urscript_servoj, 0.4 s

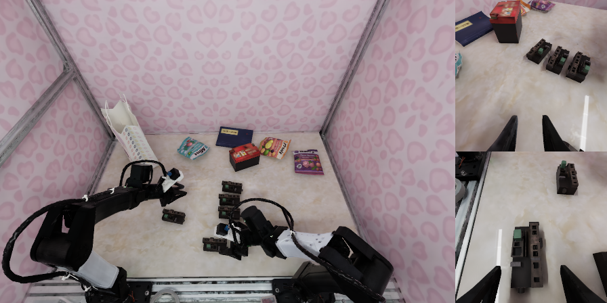R joints 44 75 19 11 -31 -28, 153 -41 42, 8 78 -62, 100 -10 1, 73. L joints -9 92 45 -2 45 39, 342 125 92, 34 -77 -55, -91 -41 1, 32. Camera -121 -61 880, 65 0 -76, -1 -100 -1
servoj([0.7607, 1.3175, 0.3262, 0.1988, -0.5349, -0.4958]) # right
rq_move(56) # right
servoj([-0.1655, 1.6067, 0.7790, -0.0301, 0.7775, 0.6790]) # left
rq_move(169) # left

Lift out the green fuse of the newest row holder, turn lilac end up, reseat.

servoj([0.7665, 1.4550, 0.2867, 0.3583, -0.5483, -0.4973]) # right
rq_move(55) # right
rq_move(167) # left
